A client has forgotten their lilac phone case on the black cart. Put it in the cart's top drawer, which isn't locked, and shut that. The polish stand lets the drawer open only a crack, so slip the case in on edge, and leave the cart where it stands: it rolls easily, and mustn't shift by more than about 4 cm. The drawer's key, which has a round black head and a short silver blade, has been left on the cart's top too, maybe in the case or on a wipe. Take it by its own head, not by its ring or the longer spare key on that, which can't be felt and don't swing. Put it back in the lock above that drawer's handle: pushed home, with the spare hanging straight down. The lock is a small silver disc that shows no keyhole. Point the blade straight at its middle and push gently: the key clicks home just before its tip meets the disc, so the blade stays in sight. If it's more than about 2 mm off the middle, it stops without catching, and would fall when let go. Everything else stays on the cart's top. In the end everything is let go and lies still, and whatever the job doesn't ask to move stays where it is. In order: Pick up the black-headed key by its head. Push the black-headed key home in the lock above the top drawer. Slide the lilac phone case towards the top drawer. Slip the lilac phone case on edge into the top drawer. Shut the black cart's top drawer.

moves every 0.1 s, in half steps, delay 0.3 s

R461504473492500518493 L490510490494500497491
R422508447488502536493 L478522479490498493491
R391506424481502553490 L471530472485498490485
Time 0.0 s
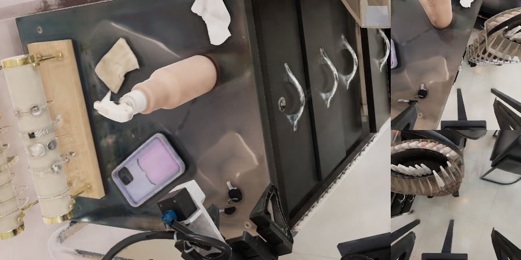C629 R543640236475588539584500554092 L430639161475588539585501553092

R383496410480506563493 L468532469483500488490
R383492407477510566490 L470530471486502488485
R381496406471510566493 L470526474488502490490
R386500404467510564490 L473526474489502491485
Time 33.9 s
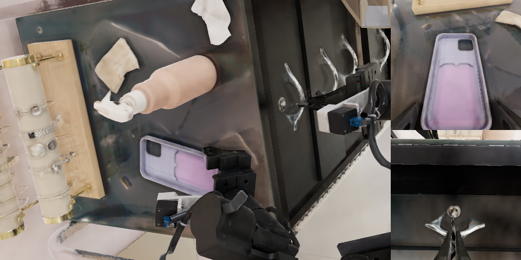C629 R432688178402501478478500598004 L402662151418557502503501600091

R500508500
R500508500
R500506500
R500508500
R500508500
R500508500
R500508500
R500506500
R500508500
R500506500
R499506499
R496506498
R493506496
R492504494
R489498494
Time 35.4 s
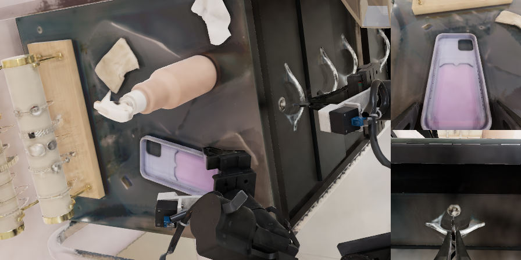C629 R432688178402501478478500598004 L402662151418557502503501600091

R487496495
R485494495
R483494494
R483492494
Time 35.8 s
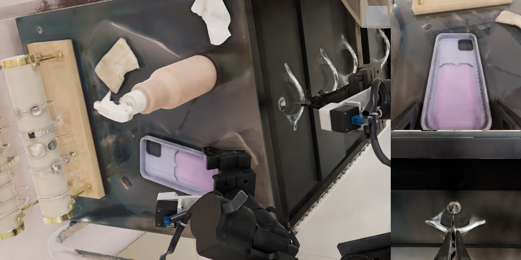C629 R432689178402502478478501598004 L402662151418557502503501600091

R485492492
R485492492
R483490491
R485490492
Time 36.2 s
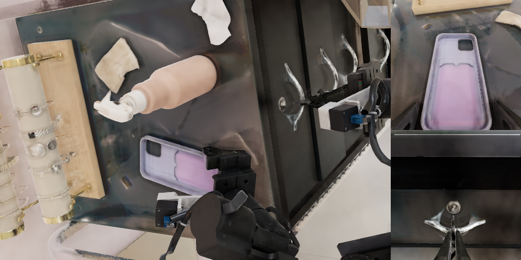C629 R432690178402502478478501598004 L402662151418557502503501600091

R485490492
R486492491
R486492491
R490492493
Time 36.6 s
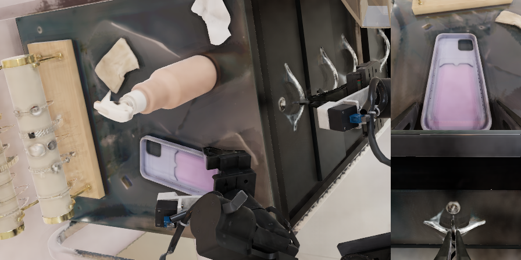C629 R431690178402502478478501598004 L402662151418557502503501600091

R493496498
R497498503
hold
hold
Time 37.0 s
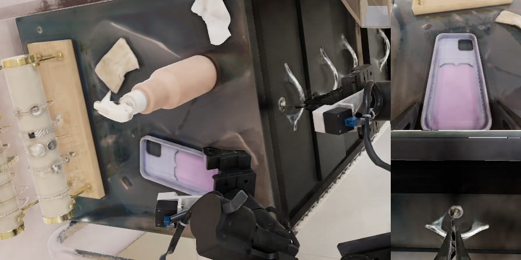C629 R430689177403502477477501597004 L402662151418557502503501600091

hold
hold
hold
R499500501
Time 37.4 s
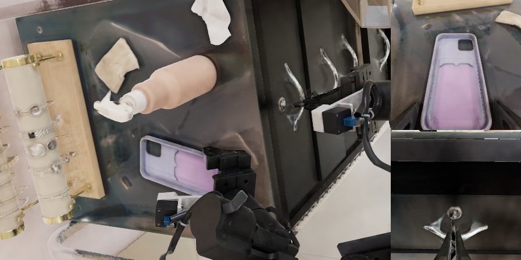C629 R430689177402502478478501598004 L402662151418557502503501600091

hold
R499500501
R496500501
R496500501
R496500501
R494500500
R493500498
R490500498
R490502498
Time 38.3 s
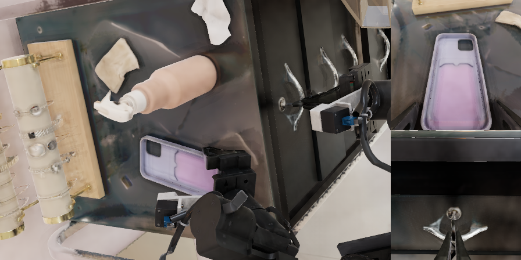C629 R429689177402502478478501598004 L402662151418557502503501600091

R489502497
R490502498
R492502497
R492502497
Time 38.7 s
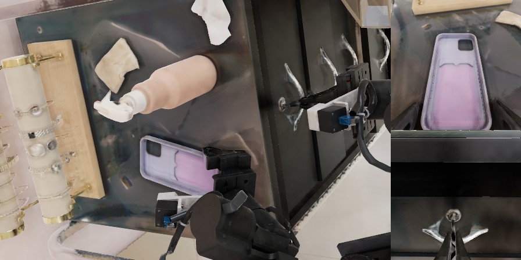C629 R428689177402502478478501598004 L402662151418557502503501600091

R492502497
R492502497
R492502497
R492502497
R492502497
R492502497
R492502497
R492502497
R492502497
R492502497
R492502497
R496502498 L503504500
R500502500 L506506500
R506502500 L506506500
R510502502 L506506500
R514502503 L504506502499500499495
R518502502 L504506502499500499495
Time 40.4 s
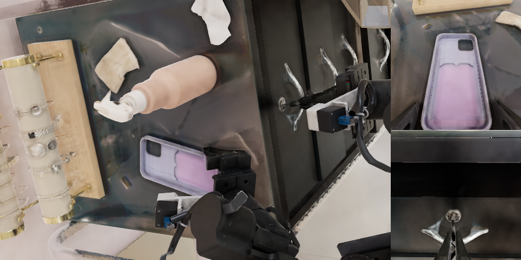C629 R428689177402502478478501598004 L402662151418557502503501600091

R523502504 L504506502499500499490
R527502505 L504506504499502499490
R524502505 L504506507499504499490
R521502502 L504506510500506497490
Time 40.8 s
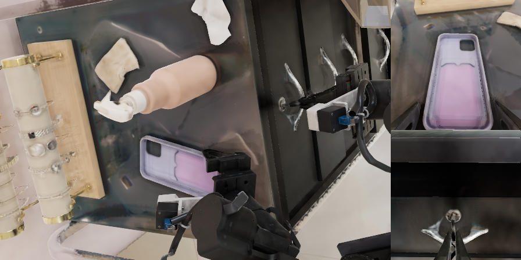C629 R428688177402501478478501598004 L402662150418557501502501600086

R520502501 L505506509500506497490
R520502501 L505506509500506497495
R520502501 L505506509500506497495
R520502501 L505506509500506497495
